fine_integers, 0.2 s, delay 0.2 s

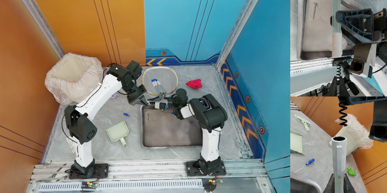R 343 -22 149, 8 100 -1, 72 -5 69, 14. L 281 -5 231, -17 -53 -83, 39 -81 44, 5. Camera -120 -8 912, 55 1 -84, -2 -100 -2
34341,-2225,14898,-8304,-17467,-17960,1394,28060,-470,23125,25505,4636,-3730,524

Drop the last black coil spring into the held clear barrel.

34374,-2191,14891,-8307,-17466,-17958,0,28463,-395,22246,25524,4632,-3706,0
